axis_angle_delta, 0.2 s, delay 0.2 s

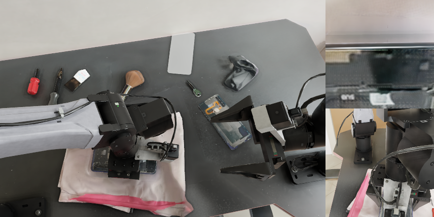R 40 -95 220, 7 99 -16, 100 -7 -1, 91. L 90 84 40, 0 -1 -100, -97 22 0, 76. Camera -80 32 667, 42 -7 -91, -16 -99 0

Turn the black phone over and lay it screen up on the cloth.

right position: 0.0 0.0 0.1; rotation: 0.97 -0.23 0.00 0.1; gripper: 9.2
left position: -1.3 -1.6 11.8; rotation: -0.98 0.19 0.04 30.4; gripper: 6.2
